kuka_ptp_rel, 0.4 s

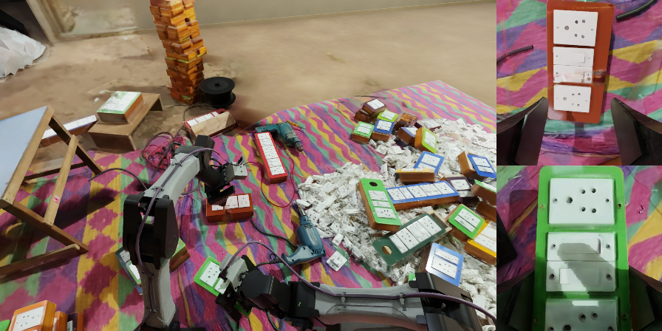R joints 76 59 23 5 14 8, 112 58 90, 44 74 -50, 86 -51 1, 81. L joints -11 115 102 -61 29 67, 416 94 122, 14 -51 -85, -99 -16 -7, 69. Camera -112 1 816, 70 0 -72, -2 -100 -2

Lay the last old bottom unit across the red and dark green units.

R: GRIP(65.4)
L: PTP_REL {A1 -1.58, A2 6.71, A3 7.44, A4 -1.83, A5 -0.29, A6 -0.54}
L: GRIP(70.2)
